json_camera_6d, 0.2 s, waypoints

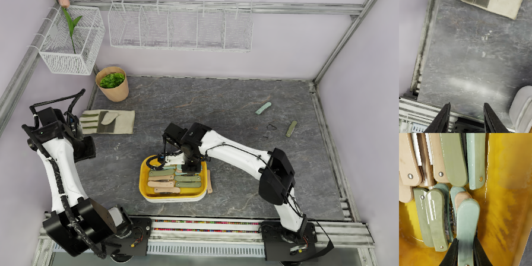R -35 126 866, -9 47 88, 0 -88 47, 19. L -392 74 799, -9 26 96, 96 -24 16, 40. Camera 936, 2 -48 -88
{"right": {"position": [-0.035, 0.126, 0.866], "rotation": [-0.996, -0.041, -0.084, -0.004, -0.881, 0.474], "gripper": 0.019}, "left": {"position": [-0.392, 0.074, 0.799], "rotation": [-0.276, -0.934, 0.227, 0.957, -0.245, 0.157], "gripper": 0.040}}

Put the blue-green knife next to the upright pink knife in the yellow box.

{"right": {"position": [-0.042, 0.130, 0.863], "rotation": [-0.992, -0.027, -0.121, -0.035, -0.873, 0.487], "gripper": 0.004}, "left": {"position": [-0.392, 0.074, 0.799], "rotation": [-0.276, -0.934, 0.226, 0.957, -0.244, 0.157], "gripper": 0.040}}
